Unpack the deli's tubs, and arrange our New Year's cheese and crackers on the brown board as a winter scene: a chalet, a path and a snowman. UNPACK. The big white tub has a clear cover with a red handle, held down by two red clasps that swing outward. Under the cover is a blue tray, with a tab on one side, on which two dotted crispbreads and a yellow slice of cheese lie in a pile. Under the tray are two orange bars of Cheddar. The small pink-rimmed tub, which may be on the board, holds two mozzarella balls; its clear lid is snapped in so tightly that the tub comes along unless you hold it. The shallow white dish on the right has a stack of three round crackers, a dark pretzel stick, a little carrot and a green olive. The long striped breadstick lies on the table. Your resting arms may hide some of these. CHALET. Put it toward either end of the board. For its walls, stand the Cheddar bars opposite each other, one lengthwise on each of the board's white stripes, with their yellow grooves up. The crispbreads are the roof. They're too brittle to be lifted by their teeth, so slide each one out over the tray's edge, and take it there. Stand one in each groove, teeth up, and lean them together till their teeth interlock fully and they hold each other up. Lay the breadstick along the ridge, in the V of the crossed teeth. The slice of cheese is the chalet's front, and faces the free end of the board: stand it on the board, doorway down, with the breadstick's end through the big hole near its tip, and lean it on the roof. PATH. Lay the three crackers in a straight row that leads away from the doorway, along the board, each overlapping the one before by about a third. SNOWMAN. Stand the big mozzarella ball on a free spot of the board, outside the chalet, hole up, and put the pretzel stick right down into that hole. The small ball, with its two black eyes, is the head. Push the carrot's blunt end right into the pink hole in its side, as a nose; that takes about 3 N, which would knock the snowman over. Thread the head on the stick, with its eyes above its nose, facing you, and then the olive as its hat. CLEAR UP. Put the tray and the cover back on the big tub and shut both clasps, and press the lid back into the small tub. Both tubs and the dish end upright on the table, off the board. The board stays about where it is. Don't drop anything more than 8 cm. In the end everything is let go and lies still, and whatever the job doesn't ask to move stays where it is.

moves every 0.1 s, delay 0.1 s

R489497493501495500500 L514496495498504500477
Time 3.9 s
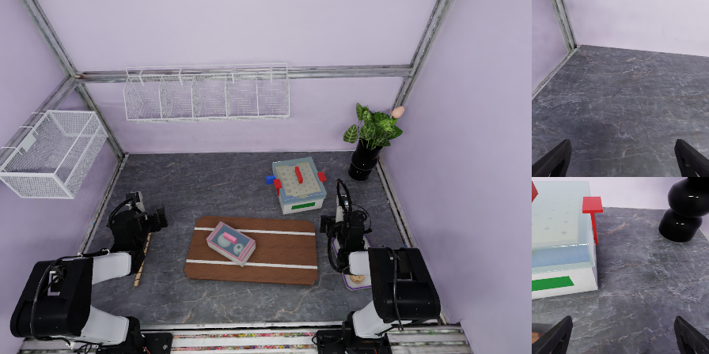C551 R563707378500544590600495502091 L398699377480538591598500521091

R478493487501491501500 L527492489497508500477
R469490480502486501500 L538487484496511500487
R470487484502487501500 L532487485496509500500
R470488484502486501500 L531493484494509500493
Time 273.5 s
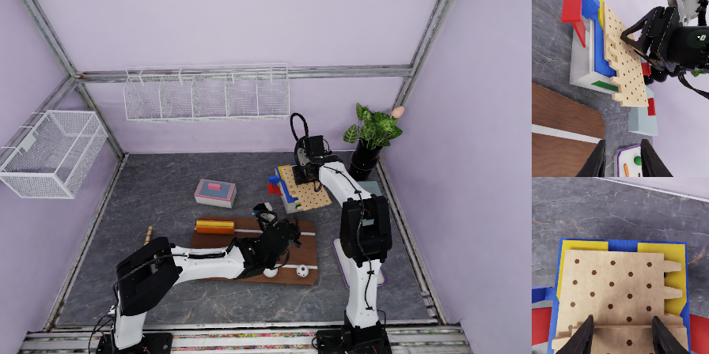C551 R534698411483584552596502528052 L523691361541542581561422509031

L515491506502483470500
L514492505501484470500
L513495507501485471500
L512497508501485472500
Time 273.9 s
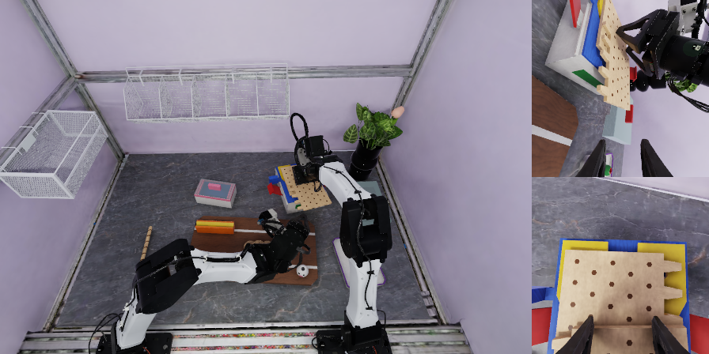C551 R534698411483584552596502528052 L531691362541530586534407516031

L510503514501487479500
L507507518501490485500
L503509519502492490500
L500506514502493494500
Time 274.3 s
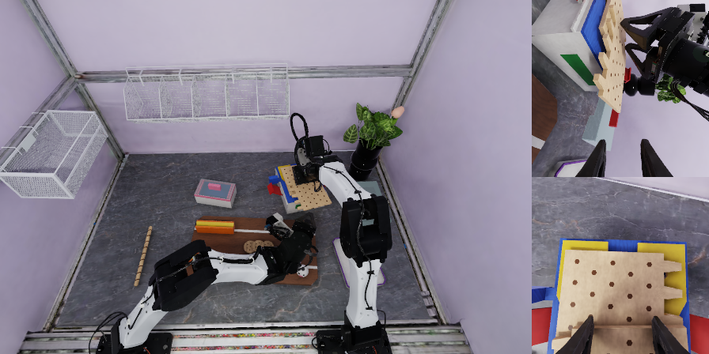C551 R534698411483584552596502528052 L537693365541523588515403519031

L497506514502493496500
L497505514502494498500
L497505513502495498500
L496508513502495499500
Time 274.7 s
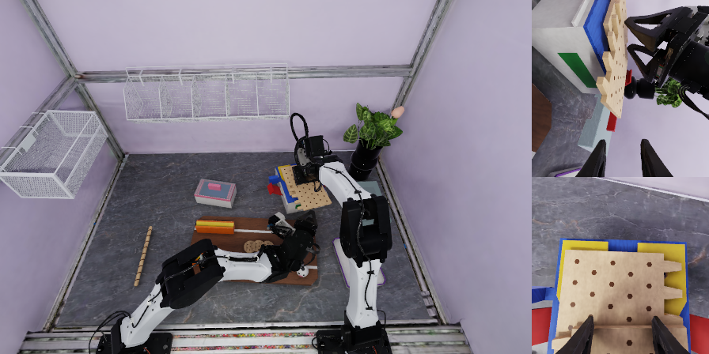C551 R534698411483584552596502528052 L539695368540521589511402519031

L496509512502495499500
L498508511502496500500
L498508510502496500500
L498506509502496500500
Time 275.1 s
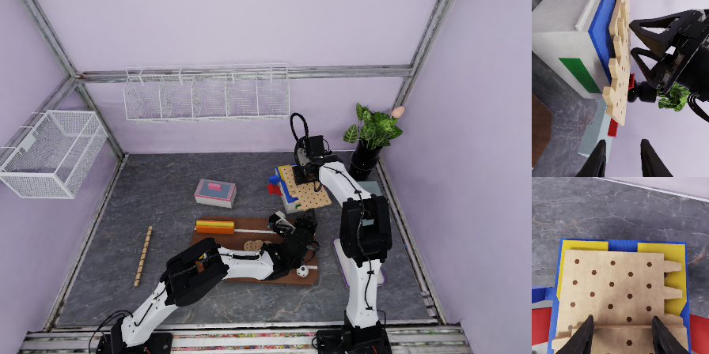C551 R534698411483584552596502528052 L539697371539521590510402519031

L497504507502496500500
L496504505502496500500
L495503504501496500500
L495503504501496500500
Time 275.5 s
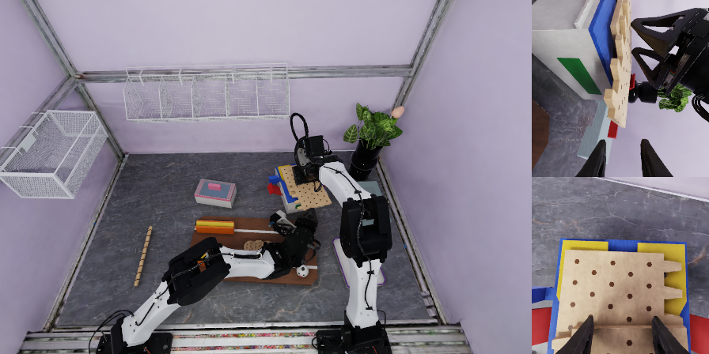C551 R534698411483584552596502528052 L540697372539521590510402519031

L495503504501496500500
L495503504502496500500
L495503504501496501500
L495503503501497501500
L496500502
L497498501
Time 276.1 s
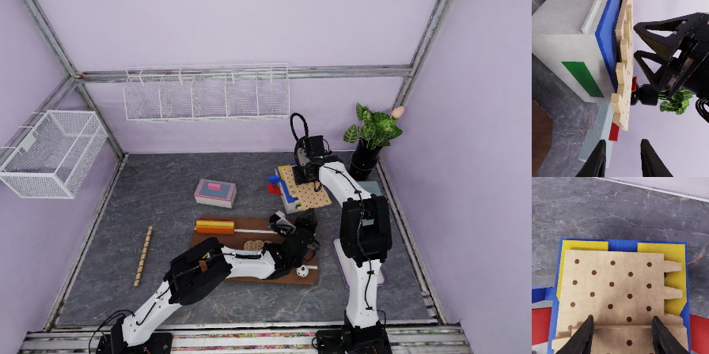C551 R534698411483584552596502528052 L539698372537521591509402518031

hold
hold
hold
hold
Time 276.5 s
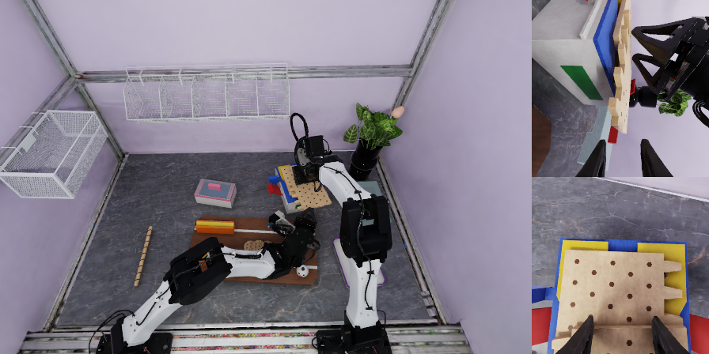C551 R534698411483584552596502528052 L539698373536520591509402518031

L503501507
L505503514
L507503516
L507506515
L507509511499502503500
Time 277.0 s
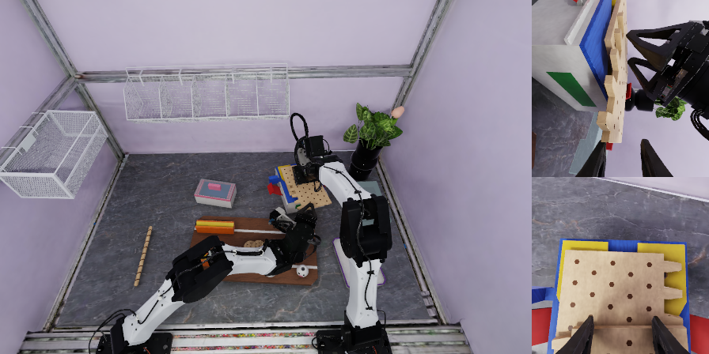C551 R534698411483583552596502528052 L539697377535518592507402517031

L508508509499502503500
L507507506499502502500
L507507505498503502500
L507507505498503502500
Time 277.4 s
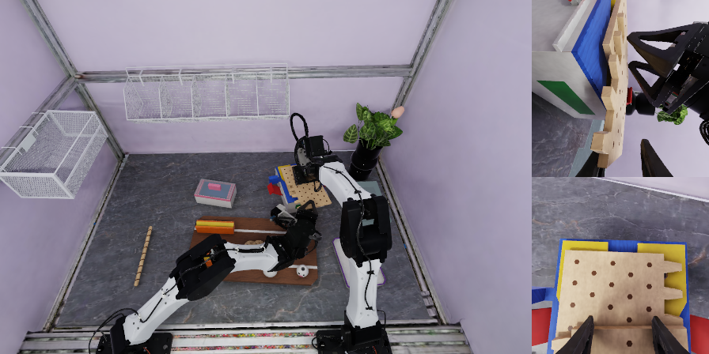C551 R534698411483583553596502528052 L540698380534518592508402516031

L508507507498503502500
L507508508498502502500
L506508505498502502500
L505508501498502502500
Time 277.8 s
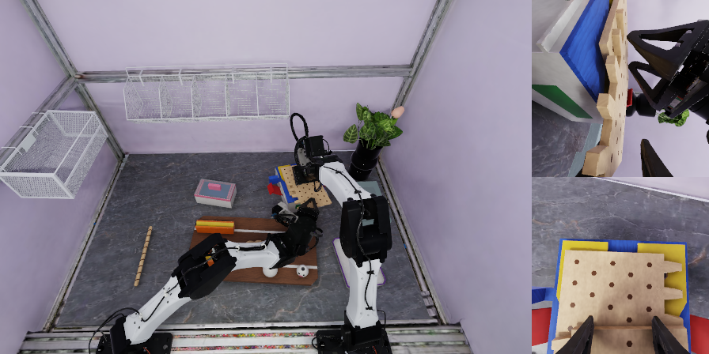C551 R534698411483583553596502528052 L541698383534518592508402516031

L504507499498503502500
L504507498499503502500
L504506498499503502500
L504506498499502501500
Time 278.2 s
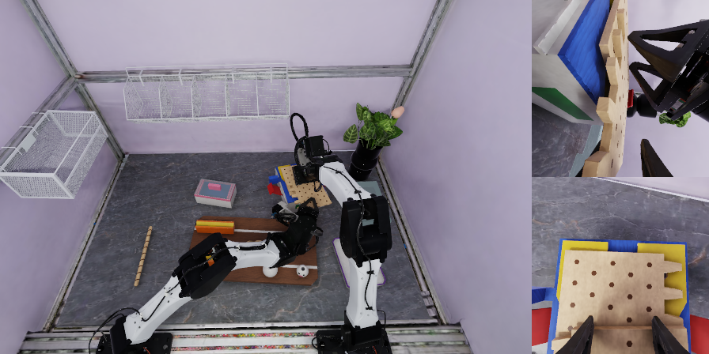C551 R534698411483583552596502528052 L541698383534518592508402517031

L503506499
L503505499
L502503499
hold
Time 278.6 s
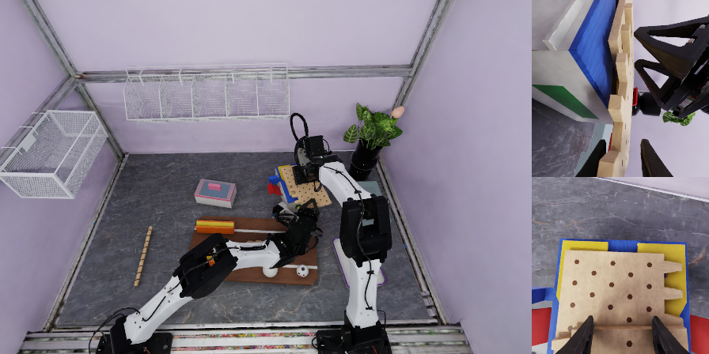C551 R534698411483583552596502528052 L542700383535520591510402517031

L501497500
L501497500
L501498500
hold
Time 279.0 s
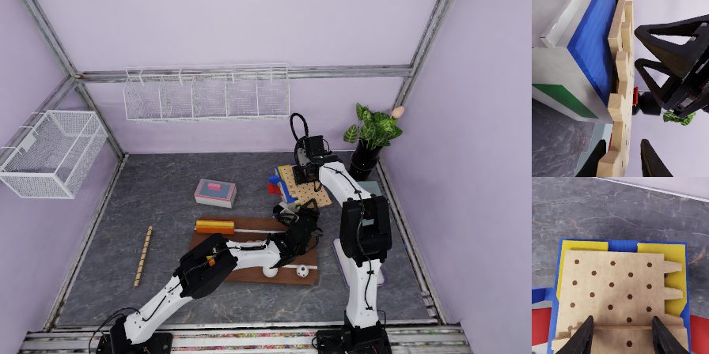C551 R534698411483583552596502528052 L542700383535520591510402517031

hold
hold
L500500500499500500469
L500500499499500500469
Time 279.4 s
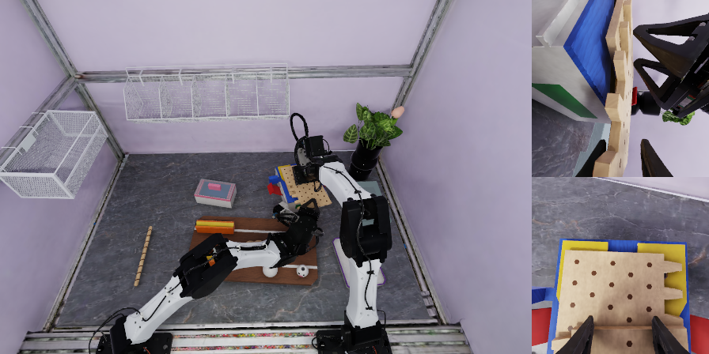C551 R534698411483583552596502528052 L542700383535520591510402517021

L500500499500500500488
L498513499498501506495
L498512499498501507495
L498512499498501506495
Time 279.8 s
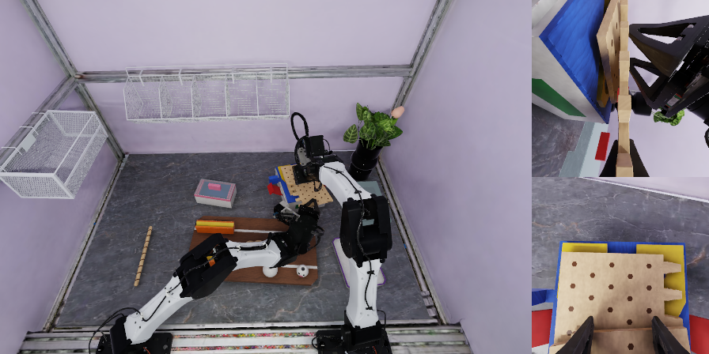C551 R534698412483583553596503527052 L543696383536516592504401516006

L498511499498501506495
L498511499498501506495
L498511499498501506495
L498510499498501506495
R499486502 L498510499498501505495
R497472504 L498510499498501505495
R498471504 L498510499498501504495
R493477517503501499500 L498509499
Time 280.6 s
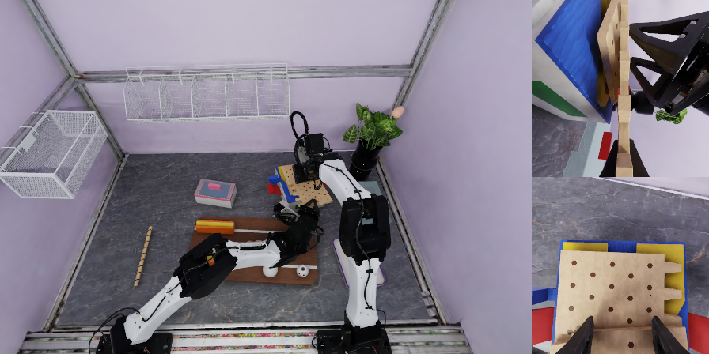C551 R534697411484585550596503527052 L543697383536517592508401515006

R487483533507503500500 L499509499
R482487546509504500500 L499509499
R484482540511504501500 L499495499
R490476528512503501500 L499482500
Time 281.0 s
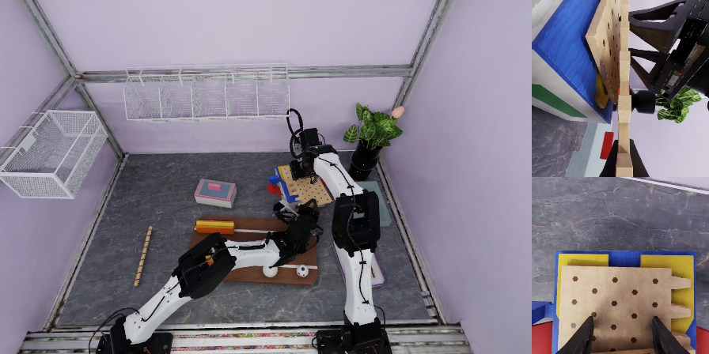C551 R531699417486588546597503525052 L542696383537518591510402515006

R495476518511502501500 L498470499
R496476517511502501500 L498460499499498497495
R496476517511502501500 L497457495501497495495
R495476517511501502500 L496454491502497492495
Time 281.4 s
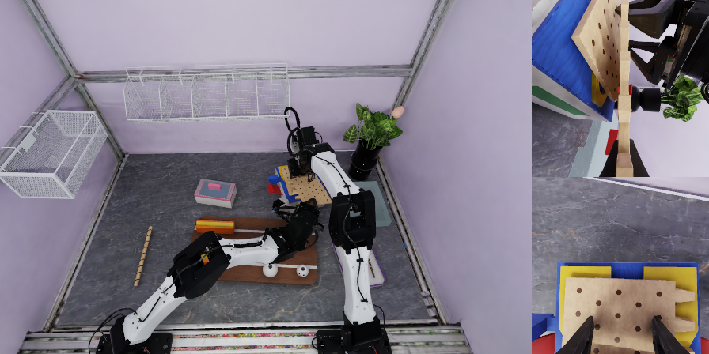C551 R530699418486588546597502524052 L542695382537525590518404520006

R495476517511501502500 L496453487504497490495
R496476516510501502500 L494452485505496488495
R497478515510500501500 L494450484506496487495
R498481513508500501500 L494449484506496487495
